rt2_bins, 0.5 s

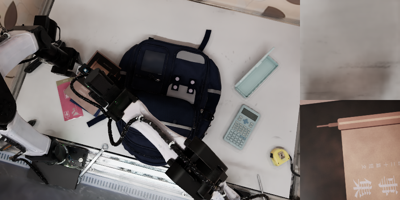R 278 217 54, 30 56 -78, 88 -48 0, 59. L 326 340 14, 0 -29 -96, 100 -1 0, 51. Camera 154 1 749, 16 4 -99, 24 -97 0

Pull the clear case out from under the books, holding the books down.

0 128 128 128 128 128 128 91 128 128 128 128 128 128 150
